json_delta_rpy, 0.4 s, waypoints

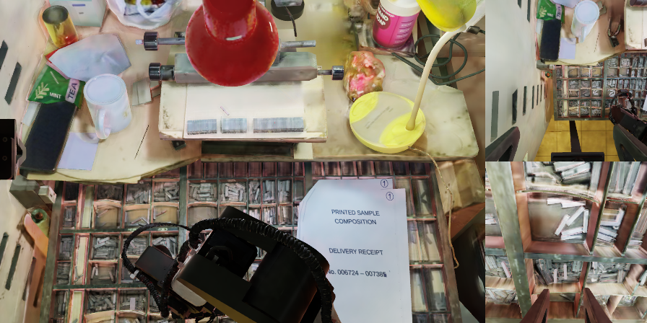R 192 20 -113, 18 -3 -98, 8 -100 5, 33. L 273 271 310, 45 0 -89, 0 -100 0, 94. Camera -36 -48 824, 49 -1 -87, -1 -100 0

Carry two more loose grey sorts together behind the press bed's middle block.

{"right": {"position": {"x": -1.6, "y": 8.7, "z": -10.0}, "rotation": {"roll": 1.1, "pitch": 0.1, "yaw": 0.3}}, "left": {"position": {"x": 0.0, "y": 0.0, "z": 0.1}}}
